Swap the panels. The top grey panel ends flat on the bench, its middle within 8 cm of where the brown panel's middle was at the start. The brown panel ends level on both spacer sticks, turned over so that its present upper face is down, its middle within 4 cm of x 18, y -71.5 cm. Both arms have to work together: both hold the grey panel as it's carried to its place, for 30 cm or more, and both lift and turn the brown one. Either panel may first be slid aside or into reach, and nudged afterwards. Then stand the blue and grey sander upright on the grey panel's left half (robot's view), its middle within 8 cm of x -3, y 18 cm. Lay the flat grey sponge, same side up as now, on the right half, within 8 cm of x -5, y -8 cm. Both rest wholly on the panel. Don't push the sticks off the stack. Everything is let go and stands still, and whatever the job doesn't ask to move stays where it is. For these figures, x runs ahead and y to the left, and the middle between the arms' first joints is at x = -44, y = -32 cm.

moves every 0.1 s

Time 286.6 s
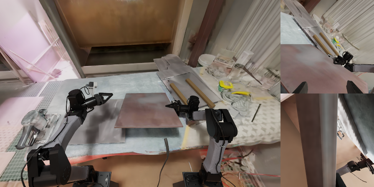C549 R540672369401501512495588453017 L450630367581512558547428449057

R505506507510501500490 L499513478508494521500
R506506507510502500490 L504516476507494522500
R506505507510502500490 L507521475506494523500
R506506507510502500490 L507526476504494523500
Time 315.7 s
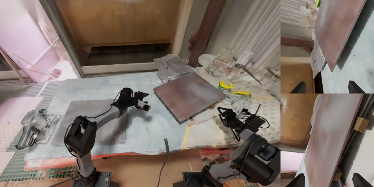C549 R631667357482535592548585477070 L506655378581534548487590458062

R530498491488506478506 L437498478482483502500
R531500490487507478500 L435501479481482502500
R531501491487507478505 L434501479481481501505
R532503491486507478500 L434501479481481500505
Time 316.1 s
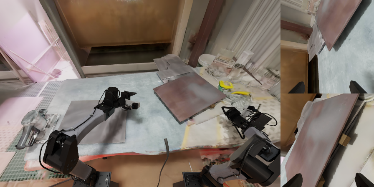C549 R640666357496544590565570469077 L486646372573539557496585448067

R533504491485507478500 L433504479480480499506
R534505491484508478500 L433508479479480499500
R534510492482508479500 L432512480478480497505
R534515493481508480500 L433515480478480496500
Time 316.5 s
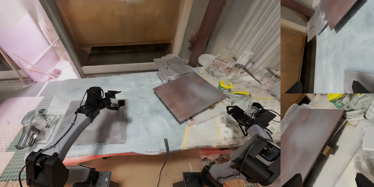C549 R650664357513551585577549459077 L462639368560543567510579440073

R533523496479508481500 L435517480477480494500
R532528498478508482500 L438517480477481492500
R530533502478508483500 L443515483478481490505
R527534505478508483500 L447509485480481488505
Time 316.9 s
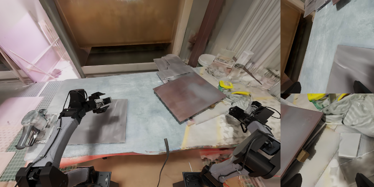C549 R660671357528560575581527448077 L439641364546553572530566432077

R527534507478508484500 L452502488483481487506
R529531508480508483500 L454498489485481487500
R531527509481508483500 L455498490486480486500
R530527509481508484500 L456500491486480486500
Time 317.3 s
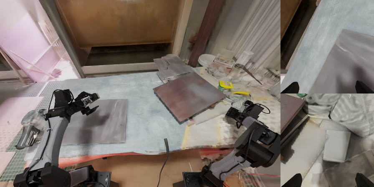C549 R667682361540568561581506442077 L421638362534557575552555435082

R522517505485506488500 L456502492486480485505
R514508501490505492500 L455505493486480484505
R508500496494504495500 L453509495486480483505
R506498497495503497500 L451512496486479482500
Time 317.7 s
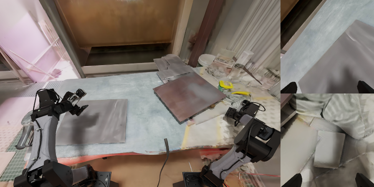C549 R670686362546570555580496440077 L404635359523559577572544446088

R504498498496502498500 L449512495488479481500
R503499499496502499500 L447510495489479481500
R503499499496502499500 L442511494490480481500
R503499499496502499500 L438511494491480482500
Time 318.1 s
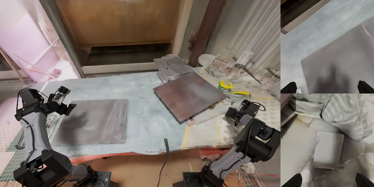C549 R671686362546569555579495440077 L384634357511562578588530463089

R503500498496502499500 L439513493493483483500
R502500498496502500500 L442515493494486484500
R502500498496502500500 L449516494495490486500
R502501498496502500500 L455517495496492487500
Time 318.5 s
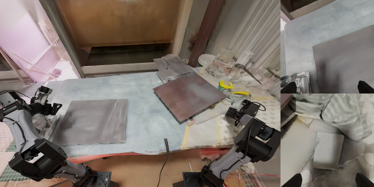C549 R671685362546569555580495440077 L363634354503564577595521479089

R502501498496502500500 L459519494497494488500
R502501498496502500500 L460520494498495488500
R502501498496502500500 L458522494498495489500
R502501498496502500500 L458524494498496490500
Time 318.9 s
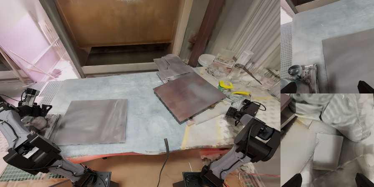C549 R671684363547569555579494439077 L348635351499563577598515488089

R500503497496502500500 L459525494498497490500
R498507496495502501500 L459526493499497491500
R496509496496501502500 L459528493499498491500
R497508496497500502500 L459529492499498491500
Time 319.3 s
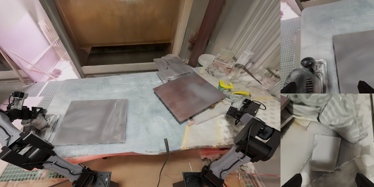C549 R672684363549569554578493438077 L333637348496563578599513495089

R497506497497500502500 L459530493500499491500
R497506497497500502500 L460532492500499491500
R497506497497500502500 L461533492500500491500
R498506497 L461534492500500491500
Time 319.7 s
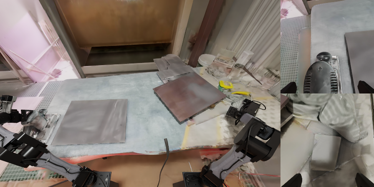C549 R672684362548569553578493438077 L317640345493561579599512500089

R498505497 L477531495499502491500
R498505498 L493530498499502490500
R498504498 L506527502498503490500
R499503498 L507523504499503492500
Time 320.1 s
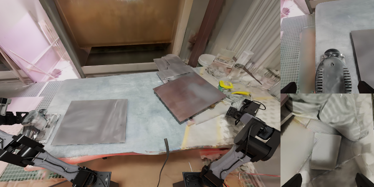C549 R672685362548570553578493438077 L312642343493561579599511501089

R499503498 L506522504499503492500
R499503498 L506521504499503493500
R499503499 L505518505499503494500
R499503499 L505518504499503494500
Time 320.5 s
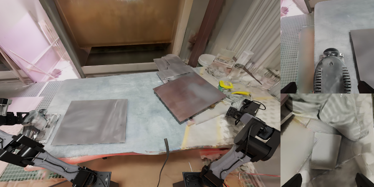C549 R672685362548570552578493438077 L312643343494562578600510501089

R499503499 L505518504499503494500
R499502499 L505518504499503494500
R499502499 L505518505499503494500
R499502499 L505518505499503494500
R499502499 L503517504500502494500
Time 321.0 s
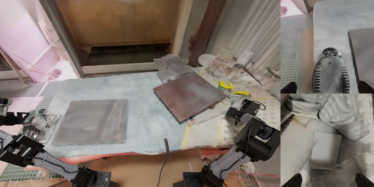C549 R672685362548571552578493438077 L313644343494562578600509500089

R499502499 L502517504500502494500
R499502499 L502517505499502494500
L502517505499502495500
L501517505499502495500
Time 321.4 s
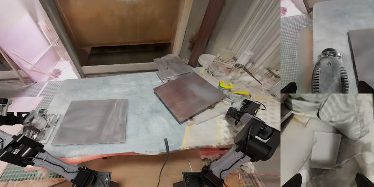C549 R671685362548571552578493438077 L313643343495562578600509500089

L501518504499502495500
L501518504499502495500
L501518504499502495500
L501518505499502495500
L501518505499502495500
L501518505499502495500
L500518504499501495500
L500518504499501495500
L500517504499501495500
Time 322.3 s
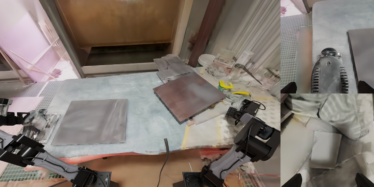C549 R671685362548571552578493438077 L313644343495562578600508499089

L500516503499501495500
L500516503499501495500
L500514503500501496500
L501512503500501497500
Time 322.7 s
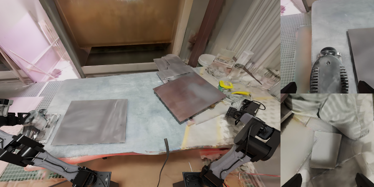C549 R671685362548571552578493438077 L313645343496562578600507499089

L501511503500501497500
L500511503
L500507504
L500507504
R504508506501502501500 L500507504
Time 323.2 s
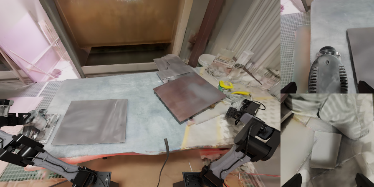C549 R671686362547571552578493438077 L313646343497563578600505499089

R509515512503503502500 L499507503
R513520518504504503500 L499507503
R516515522506505502500 L499507503
R519506525508505500500 L499507503
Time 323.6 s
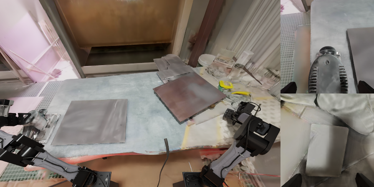C549 R673696364544576548578495437077 L313646343497563578600505499089

R520502526508503498500 L499507503
R520502523507502497500 L499507503
R518504521506501497500 L499507503
R513500515506501497460 L499507503
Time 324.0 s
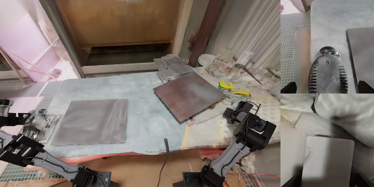C549 R678700370545574550577496436068 L314646343497563578600505499089

R510495511505501497460 L499507502
R506496506504502498460 L499507502
R506496505503502499460 L499507502
R506496504503502499460 L499507503
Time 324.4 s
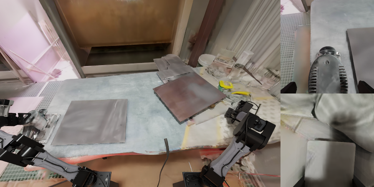C549 R678700371546573551577496436054 L314646343497563578600505499089

R506496504503501499460 L499507503
R505496504503501499490 L499507503
R505496504503501499490 L499507502
R505487504503501499490 L499507502
R505478504503501498490 L499507502
R505470504503501498490 L499507503
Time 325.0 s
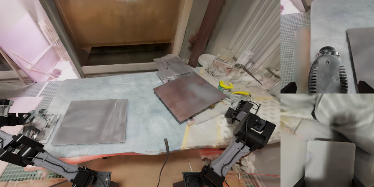C549 R679700371546573551577496436054 L314646343497563578600505499089

R505463503502500498490 L499507503
R504457503502500498490 L498507502
R504450502503500497490 L498507502
R503455501504500496490 L498507502
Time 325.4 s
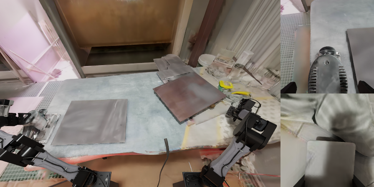C549 R679696371545575549577496437054 L314646343497563578600505499089

R503459501504500496490 L498507502
R504466502504500496490 L498507502
R504469502504500496490 L498507502
R504470502505500496490 L498507501
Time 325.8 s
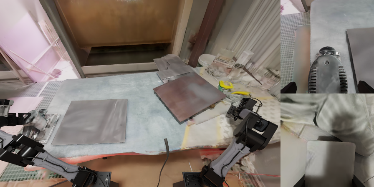C549 R679694371545575549577495437054 L314646343498563578600505499089

R504470503505500496490 L498507501
R504470503505500496490 L498507501
R504470503505500496490 L498507502
R504470503505500496490 L498507502
R505469503505500496490 L498507502
R505471503505500496490 L498507501
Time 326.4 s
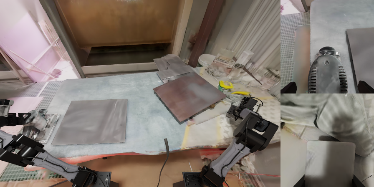C549 R679691371545574550577495437054 L314646343498563578600505499089

R504477503504500497490 L498507501
R503487501503500498490 L498507501
R502491501 L498506502
R502492501 L498505502
R502491501 L498505502
R502492501 L497505501
R502492501 L497505501
R502492501 L498505502
R502492501 L498505502
R502492501 L498505502
R502492500 L497504501
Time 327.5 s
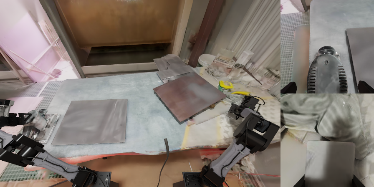C549 R679688372546572551577495437053 L314647343498563578600504499089

R502492500 L497504501
R502494501 L498504502
R502496501 L498504502
R501498501 L498504502
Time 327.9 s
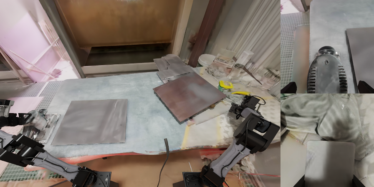C549 R679687372547572551577495437053 L314647343498563578600504499089

R501498500 L497504501
R484488492501498500490 L498504501500500500483
R467478484502495501490 L498504502500500500483
R450470477502492502490 L498504502500500500511
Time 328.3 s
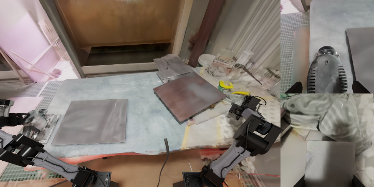C549 R675682368547571553578495437053 L314647343498563578600504499077

R441468479503490502490 L498504501500500500520
R434478483502488504490 L497504501500500500511
R430490484500487506490 L497504501
R427502487497485507490 L497512502496499498500
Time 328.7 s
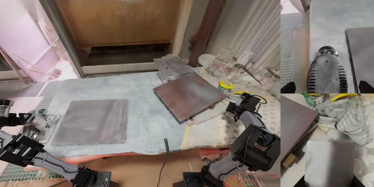C549 R656668364543567561584496446053 L314647343498563578600504499092

R425507490496484506490 L496520503492497496500
R424509494496483506490 L495526504490496495500
R424510496496483505490 L498531504488495493500
R425511496496483505490 L502533503488495493500
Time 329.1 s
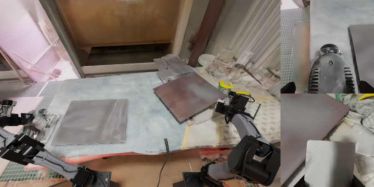C549 R633664364531567568592497461053 L312652345498567575600503500092

R426512496496483504490 L502532501489495495500
R426513496495483504490 L502533500490496496500
R427513496495483504490 L499524500492497500500
R428513495495484504490 L496509502495498505500
